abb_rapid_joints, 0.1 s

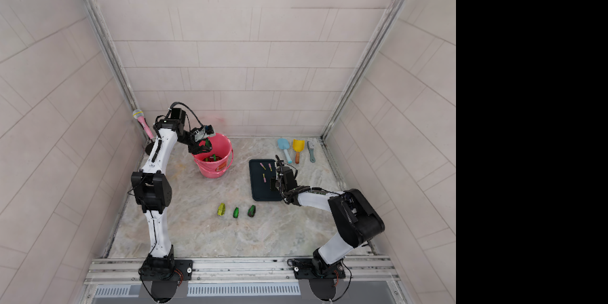R joints 22 94 41 11 13 12, 394 -192 56, 75 5 -66, -7 100 0, 19. L joints -4 120 123 -68 41 71, 471 156 237, 27 -68 -69, 96 16 22, 60. Camera -127 66 892, 65 -1 -76, -1 -100 0
T_ROB_R: MoveAbsJ [21.6,94.4,40.7,11.1,12.7,12.3], vmax, fine, tool0;
T_ROB_R: g_MoveTo 19.4;
T_ROB_L: MoveAbsJ [-4.0,119.8,123.2,-67.8,40.8,70.9], vmax, fine, tool0;
T_ROB_L: g_MoveTo 60.3;

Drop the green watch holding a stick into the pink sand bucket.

T_ROB_R: MoveAbsJ [24.4,96.6,42.3,11.2,16.2,15.4], vmax, fine, tool0;
T_ROB_R: g_MoveTo 27.0;
T_ROB_L: MoveAbsJ [-4.0,119.7,123.6,-68.0,40.8,71.1], vmax, fine, tool0;
T_ROB_L: g_MoveTo 86.3;
